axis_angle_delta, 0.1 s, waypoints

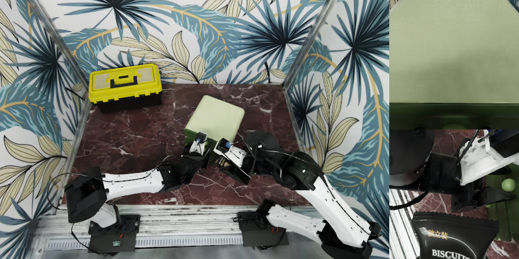R 138 -125 304, 30 60 -74, 89 -45 0, 38. L 269 -66 193, 84 -43 -33, -45 -89 2, 44. Camera -111 -10 962, 50 -2 -86, -3 -100 1

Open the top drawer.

right position: 0.0 0.0 0.0; rotation: -0.64 0.64 -0.42 0.3; gripper: 3.5
left position: -0.1 0.2 -0.6; rotation: 0.96 0.18 -0.20 1.9; gripper: 4.3
